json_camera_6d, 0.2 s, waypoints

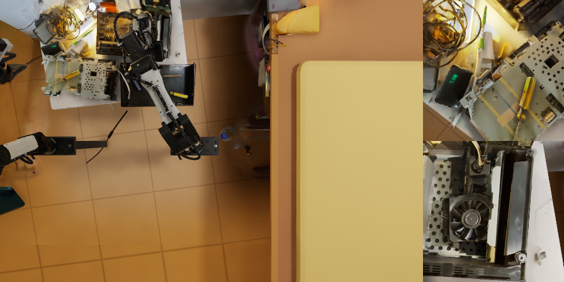R -224 -361 1126, 2 -59 81, 100 -2 -4, 60. L -671 -276 1038, 47 -44 77, 70 71 -2, 50. Camera 1300, 1 0 -100
{"right": {"position": [-0.224, -0.361, 1.126], "rotation": [-0.036, -0.805, -0.592, 0.999, -0.016, -0.039], "gripper": 0.060}, "left": {"position": [-0.671, -0.276, 1.038], "rotation": [0.534, -0.552, -0.641, 0.704, 0.710, -0.025], "gripper": 0.050}}

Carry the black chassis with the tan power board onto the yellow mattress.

{"right": {"position": [-0.307, -0.427, 1.165], "rotation": [0.050, -0.730, -0.682, 0.998, 0.069, -0.001], "gripper": 0.048}, "left": {"position": [-0.633, -0.286, 1.052], "rotation": [0.596, -0.216, -0.773, 0.328, 0.945, -0.011], "gripper": 0.037}}
